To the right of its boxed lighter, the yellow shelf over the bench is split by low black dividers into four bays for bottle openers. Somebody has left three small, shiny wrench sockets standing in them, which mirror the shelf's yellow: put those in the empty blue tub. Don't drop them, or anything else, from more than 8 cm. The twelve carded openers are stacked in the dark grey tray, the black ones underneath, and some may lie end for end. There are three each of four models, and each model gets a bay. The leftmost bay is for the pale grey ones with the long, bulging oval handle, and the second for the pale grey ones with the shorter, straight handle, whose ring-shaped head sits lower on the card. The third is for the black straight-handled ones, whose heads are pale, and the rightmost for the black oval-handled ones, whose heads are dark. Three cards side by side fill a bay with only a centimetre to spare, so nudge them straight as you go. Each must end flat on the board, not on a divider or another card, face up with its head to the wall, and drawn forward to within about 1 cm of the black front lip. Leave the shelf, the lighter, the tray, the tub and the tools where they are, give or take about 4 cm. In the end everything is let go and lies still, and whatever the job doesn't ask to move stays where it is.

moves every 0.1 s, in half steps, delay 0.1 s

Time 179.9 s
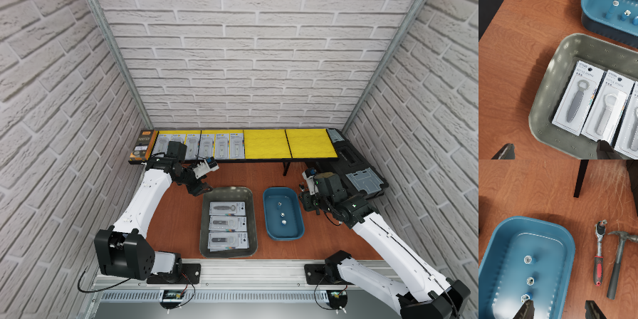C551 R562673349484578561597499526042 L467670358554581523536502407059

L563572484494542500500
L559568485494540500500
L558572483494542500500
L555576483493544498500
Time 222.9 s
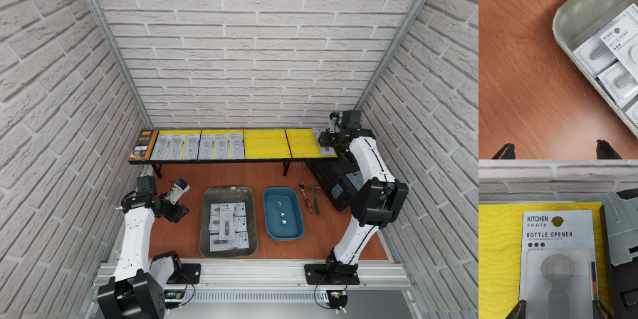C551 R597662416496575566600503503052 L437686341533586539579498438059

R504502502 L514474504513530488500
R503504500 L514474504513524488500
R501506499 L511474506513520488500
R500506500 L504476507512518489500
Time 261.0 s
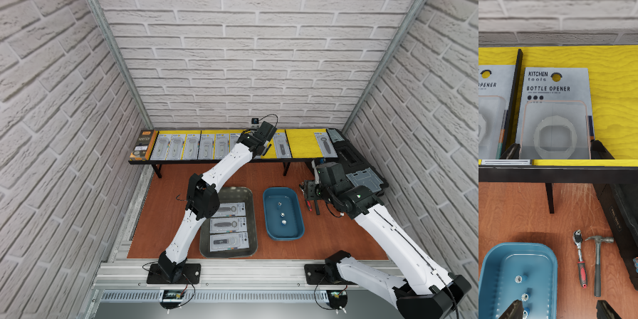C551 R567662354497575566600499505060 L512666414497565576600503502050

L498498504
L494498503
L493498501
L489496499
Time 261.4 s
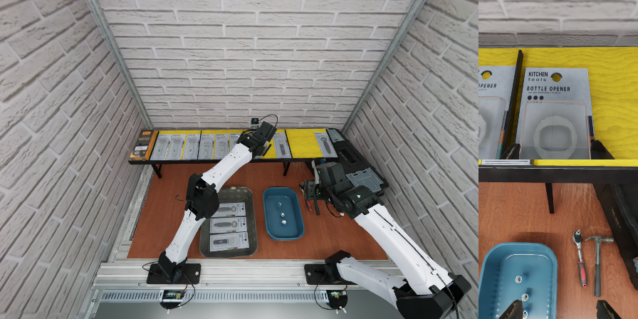C551 R567662354497575566600499505060 L512666414497565576600503502050

L490498501
L491496502
L496496504
L496496504
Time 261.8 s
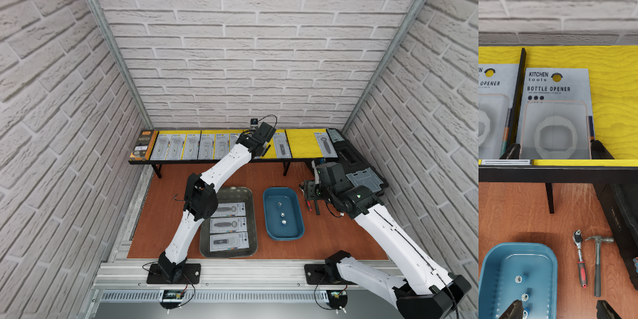C551 R567662354497575566600499505060 L511666414496565576600503502050

L496496504
L496496504
L497496503
L499496501
hold
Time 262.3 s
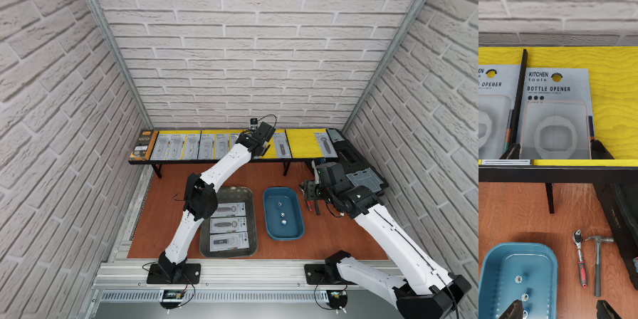C551 R567662354497575566600499505060 L511666414496565576600503503050

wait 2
L499498501499500499514
L499498501499500499509
hold
L496502498
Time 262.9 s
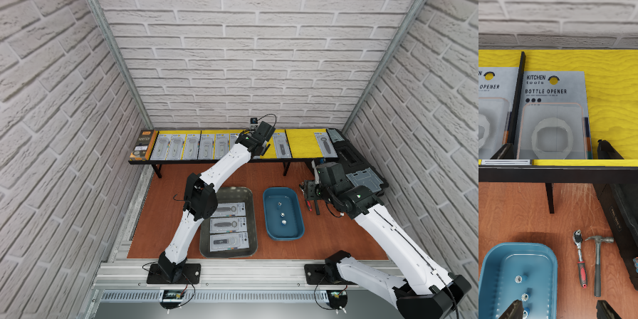C551 R567662354497575566600499505060 L511665415498564577600501502059

L497502497
L497504497
L500506497
L502480490
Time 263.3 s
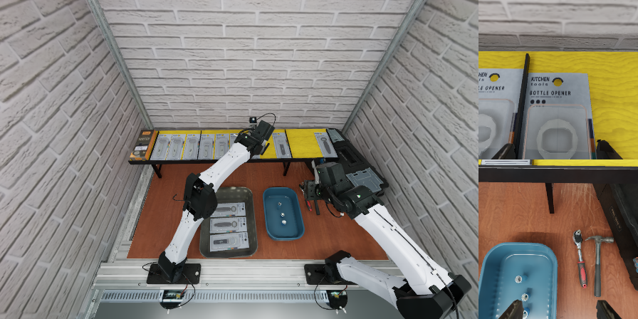C551 R567662354497575566600499505060 L510665414497565576600502503059

L502450485500504500500
L501446459497518503500
L499474433491534508500
L502504434487534512500
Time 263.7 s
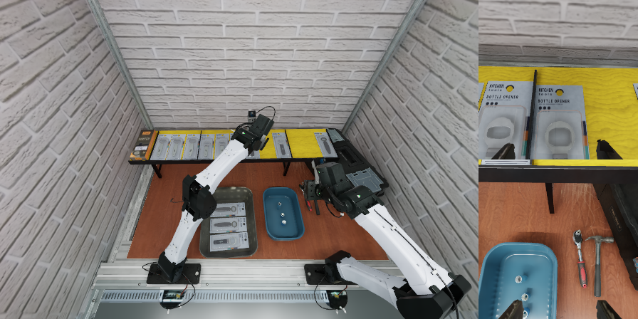C551 R567662354497575566600499505060 L508656410499565576600502499059

L511486434494540505500
L519476434497546500500
L522492440496542501500
L525484435496548501500
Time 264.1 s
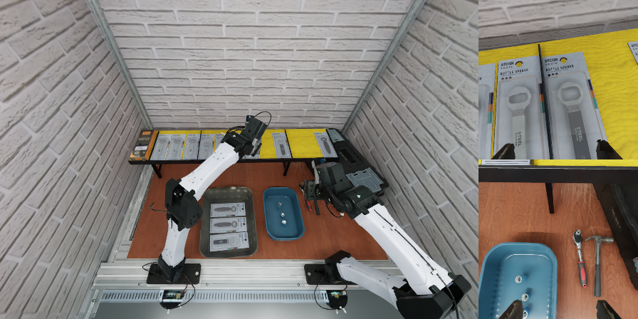C551 R567662354497575566600499505060 L504653401507568573599506485059

L525484429496552501500
L525498438494544503500
L518500430494548503500
L514510423494554503500
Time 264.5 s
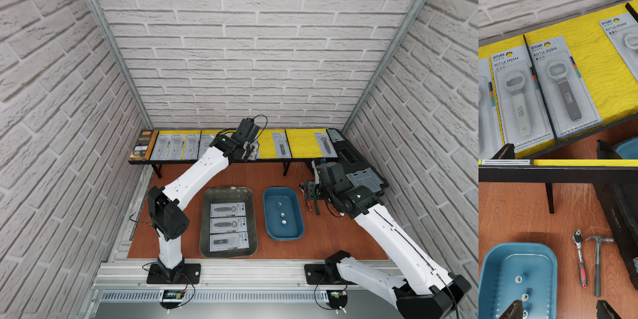C551 R567662354497575566600499505060 L504649391520569569594506467059

L513520437493544504500
L510518437496548501500
L505526437496552501500
L503534446494544503500
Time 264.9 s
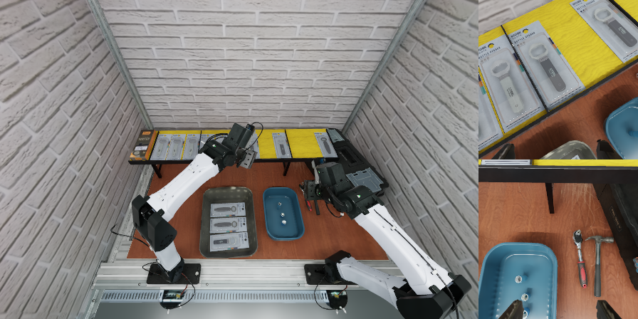C551 R567662354497575566600499505060 L501650379532573560584507446059

L499534448494546500500
L500538443494550500500
L499544448494544500500
L499546448494548500500
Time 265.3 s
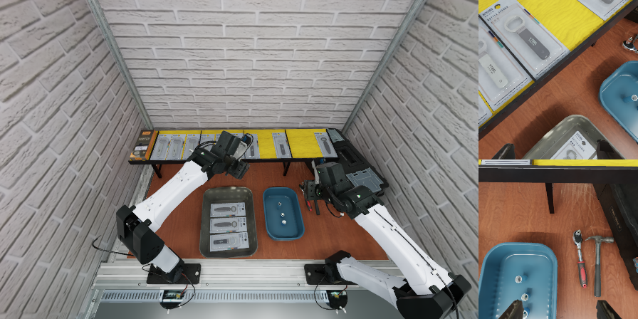C551 R567662354497575566600499505060 L496655370540576551573507432059

L497550446496554498500
L499546457496546498500
L499552457496550498500
L499558457496554498500
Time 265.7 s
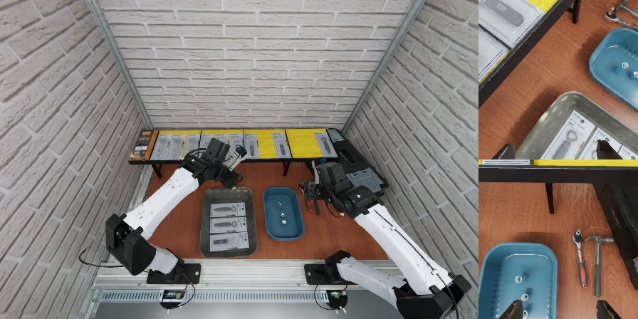C551 R567662354497575566600499505060 L492661364547578541560506420059

L501554462495546497500
L499562463495550497500
L498566464495554497500
L499560469495548497500
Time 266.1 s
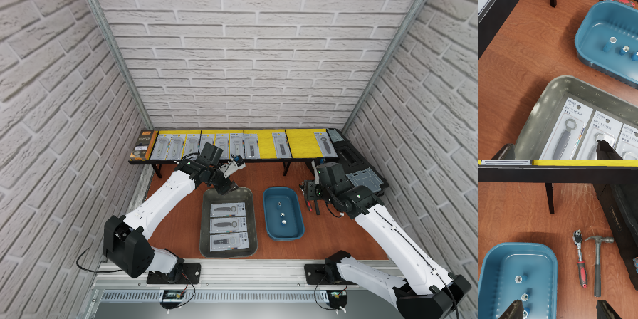C551 R567662354497575566600499505060 L488670360552581529543504410059

L499568469493550495500
L499580466490554498500
L499582469487548498500
L499590469486544499500
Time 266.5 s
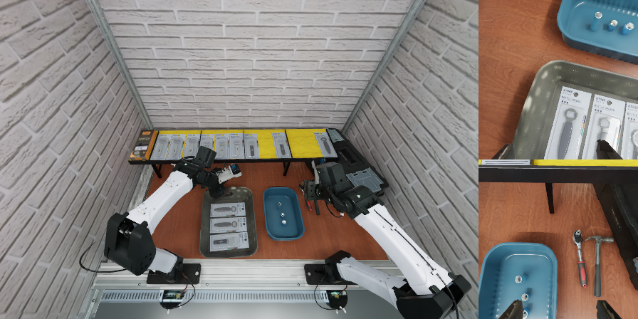C551 R567662354497575566600499505060 L485677358554581520528505404059

L500592467488544495500
L502588466488538495500
L506592473490528492500
L514582479495520491500
